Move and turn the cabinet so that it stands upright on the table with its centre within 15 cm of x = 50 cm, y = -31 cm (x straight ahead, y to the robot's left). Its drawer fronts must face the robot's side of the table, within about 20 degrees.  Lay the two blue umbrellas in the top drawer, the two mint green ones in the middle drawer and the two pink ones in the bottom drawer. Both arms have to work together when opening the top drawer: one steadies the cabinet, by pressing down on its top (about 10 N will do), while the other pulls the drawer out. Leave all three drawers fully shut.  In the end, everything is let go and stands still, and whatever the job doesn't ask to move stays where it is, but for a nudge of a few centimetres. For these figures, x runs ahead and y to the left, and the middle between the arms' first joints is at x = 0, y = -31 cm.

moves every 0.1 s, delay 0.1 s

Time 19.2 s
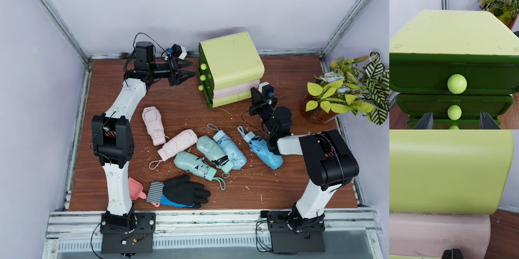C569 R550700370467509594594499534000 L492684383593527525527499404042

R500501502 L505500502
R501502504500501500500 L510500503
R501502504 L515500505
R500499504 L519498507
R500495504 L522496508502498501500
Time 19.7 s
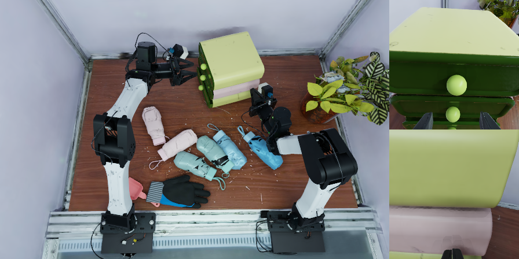C569 R550702370467511594594499534000 L495686383593527524526496404042

R500493504 L521496509503497501500
R500493504 L518496510503497501500
R500493504 L516496511503497501500
R500494504 L509496510503497501500
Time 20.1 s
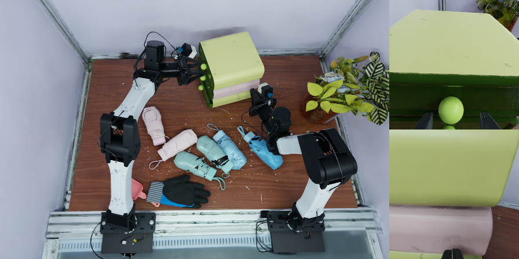C569 R550702371467511594594499534000 L502685385593527523525496403042

R500495503 L504497507503497501500
R501497501 L501497506503497501492
L500497506503497501492
L500497505503497501484
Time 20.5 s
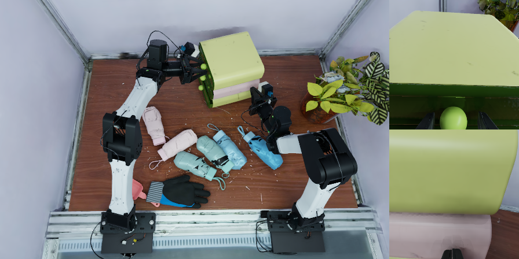C569 R550701371467510594594499533000 L503685385593527524526496403035

L501497505503497501484
L501496504503498500484
L501497503502499500485
L501497503502499500492
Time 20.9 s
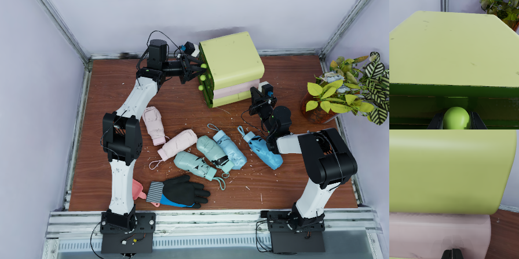C569 R550701371467510594594499533000 L503685386593527525527497404023

L501497503502499500492
L501497502502499500492
L501497502
R501499503 L500497500502498500490
